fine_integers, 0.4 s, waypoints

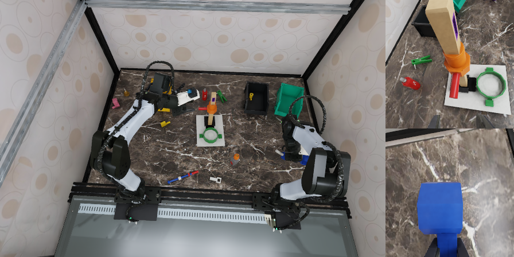R 189 -401 69, -17 -46 -87, -97 24 6, 16. L 356 83 219, 28 -75 -60, -96 -21 -19, 37. Camera -156 48 978, 46 3 -89, 5 -100 0
18927,-40107,6916,16711,-20978,3682,1568,35591,8293,21881,18656,-16467,11021,3678

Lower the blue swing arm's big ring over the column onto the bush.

24332,-39623,8976,20062,-17527,6028,0,34603,8995,26191,19137,-12521,8742,3740
